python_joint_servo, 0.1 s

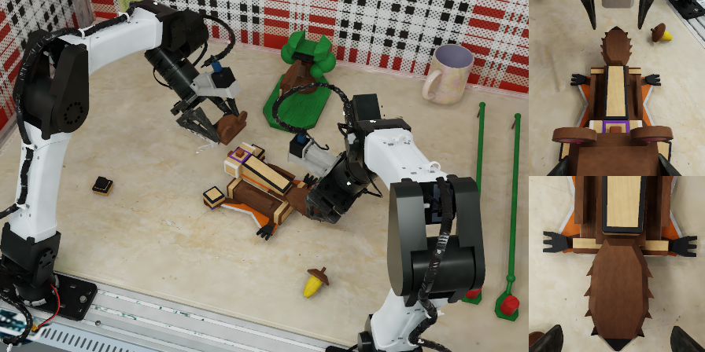R joints 21 84 57 -47 -19 -48, 265 -146 97, 14 40 -91, 95 -31 1, 79. L joints -17 120 104 -76 51 92, 341 64 152, -25 -73 -63, -95 32 0, 63. Camera -397 -216 952, 62 17 -77, 27 -96 0
right.servo_j([0.364, 1.467, 1.003, -0.818, -0.335, -0.835])
right.gripper.move(0.079)
left.servo_j([-0.296, 2.095, 1.815, -1.324, 0.889, 1.606])
left.gripper.move(0.063)

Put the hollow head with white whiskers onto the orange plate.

left.servo_j([-0.302, 2.095, 1.822, -1.330, 0.925, 1.611])
left.gripper.move(0.023)
